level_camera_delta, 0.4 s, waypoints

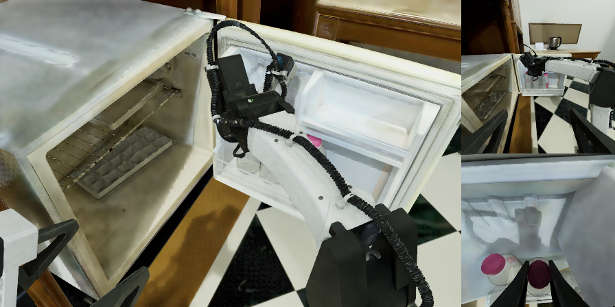R 99 417 558, 51 44 74, 82 2 -58, 29. L -122 291 171, 54 4 84, 84 0 -54, 91. Camera 744, 0 69 73, 100 0 0

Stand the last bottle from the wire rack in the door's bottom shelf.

R497518499496498500515 L500500500500500500501
